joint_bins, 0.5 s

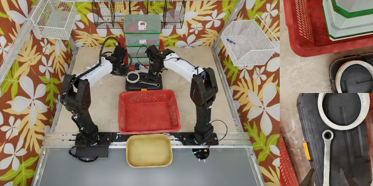R joints 35 115 100 -59 -13 -41, 347 -17 121, 9 32 -94, 98 -21 2, 38. L joints -24 101 78 -41 -6 -12, 397 149 126, 44 -8 -89, -18 -98 0, 39. Camera -185 27 887, 49 1 -87, 0 -100 -1

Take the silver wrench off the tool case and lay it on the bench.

128 128 128 129 128 128 103 124 132 130 129 126 124 105
